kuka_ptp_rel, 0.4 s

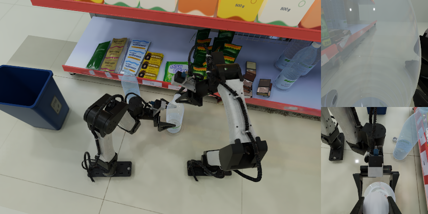R joints 5 75 85 -87 -49 -72, 212 -82 309, 7 77 -64, 99 -11 -2, 28. L joints -30 107 25 81 65 1, 212 -70 148, -10 -100 -1, -100 10 1, 94. Camera -192 -19 961, 49 1 -87, -1 -100 -2

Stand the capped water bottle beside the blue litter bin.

R: PTP_REL {A1 0.11, A2 -0.10, A3 -0.16, A4 0.03, A5 0.18, A6 0.33}
R: GRIP(0.0)
L: PTP_REL {A1 -0.12, A2 0.08, A3 -0.15, A4 0.18, A5 -0.09, A6 -0.01}
